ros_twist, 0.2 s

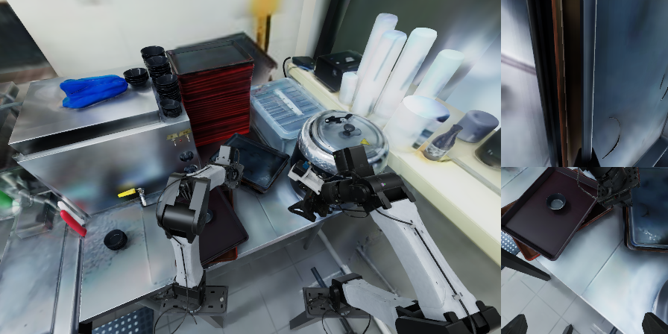R 219 -80 293, 32 62 -72, 89 -46 -1, 86. L 462 102 79, 53 -32 -78, 67 -40 62, 2. Camera -122 64 829, 65 -1 -76, 1 -100 2

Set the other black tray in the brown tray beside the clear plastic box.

right_twist: {linear: {x: 0.000, y: 0.000, z: 0.000}, angular: {x: 0.00, y: 0.00, z: 0.00}}
right_gripper: {position: 0.087}
left_twist: {linear: {x: 0.012, y: 0.008, z: -0.032}, angular: {x: 0.02, y: 0.01, z: -0.02}}
left_gripper: {position: 0.000}
